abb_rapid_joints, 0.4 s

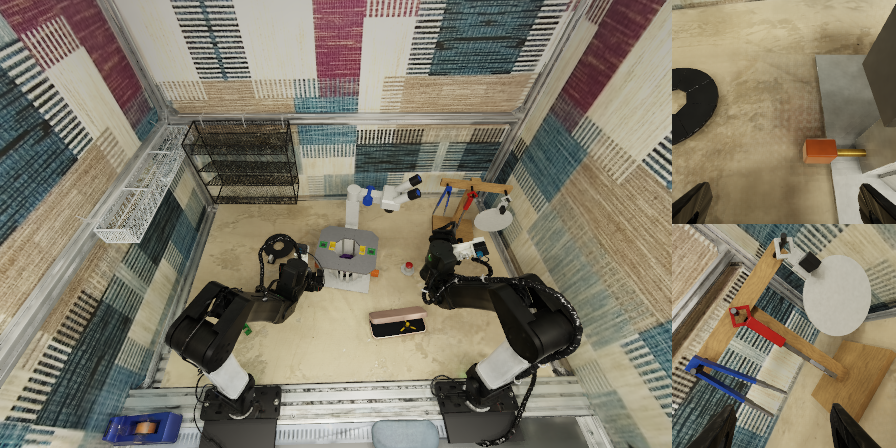R joints 19 94 33 56 56 57, 404 -314 193, 79 -61 -5, -40 -45 -80, 61. L joints -28 95 31 30 -13 -9, 373 152 62, 81 -17 -56, -21 -98 -1, 93. Camera -112 56 884, 63 -1 -77, -3 -100 -1
T_ROB_R: MoveAbsJ [18.8,93.8,33.5,56.2,56.2,57.1], vmax, fine, tool0;
T_ROB_R: g_MoveTo 61.5;
T_ROB_L: MoveAbsJ [-27.9,95.3,31.2,29.6,-13.5,-8.6], vmax, fine, tool0;
T_ROB_L: g_MoveTo 93.2;

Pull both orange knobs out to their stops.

T_ROB_R: MoveAbsJ [26.6,84.1,28.7,40.2,51.7,47.9], vmax, fine, tool0;
T_ROB_R: g_MoveTo 71.2;
T_ROB_L: MoveAbsJ [-27.9,95.6,31.5,29.3,-13.5,-8.9], vmax, fine, tool0;
